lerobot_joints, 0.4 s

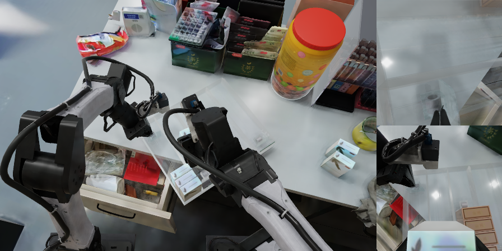R joints 32 60 48 -35 2 3, 265 -48 192, 61 33 -72, 47 -88 -1, 55. L joints -8 112 73 -52 28 53, 332 80 44, -7 -45 -89, -86 -42 29, 0. Camera -21 -42 860, 42 1 -91, 2 -100 0
{"right_j1.pos": 31.7, "right_j2.pos": 60.3, "right_j3.pos": 48.3, "right_j4.pos": -34.6, "right_j5.pos": 2.4, "right_j6.pos": 3.2, "right_grip.pos": 60, "left_j1.pos": -8.2, "left_j2.pos": 112.4, "left_j3.pos": 73.2, "left_j4.pos": -52.0, "left_j5.pos": 27.9, "left_j6.pos": 53.0, "left_grip.pos": 0}

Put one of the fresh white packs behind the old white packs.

{"right_j1.pos": 40.4, "right_j2.pos": 69.6, "right_j3.pos": 46.9, "right_j4.pos": -24.4, "right_j5.pos": 5.9, "right_j6.pos": 6.3, "right_grip.pos": 45, "left_j1.pos": -8.1, "left_j2.pos": 115.5, "left_j3.pos": 73.0, "left_j4.pos": -51.5, "left_j5.pos": 22.6, "left_j6.pos": 54.2, "left_grip.pos": 0}
